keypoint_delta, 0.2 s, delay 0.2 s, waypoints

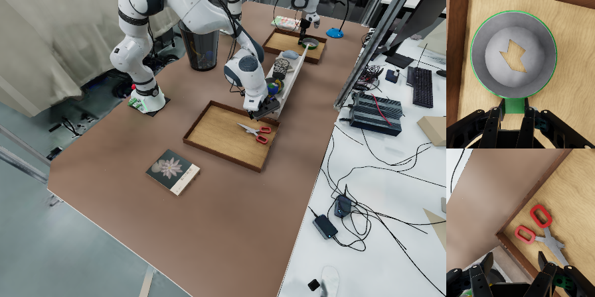R 200 740 714, 33 93 16, -88 37 -29, 78. L 598 836 1608, 0 100 0, -25 0 -97, 33. Camera 866, -1 82 57, 100 1 0

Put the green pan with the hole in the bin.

R509502486475516503489498479 L500500500508501532493501469
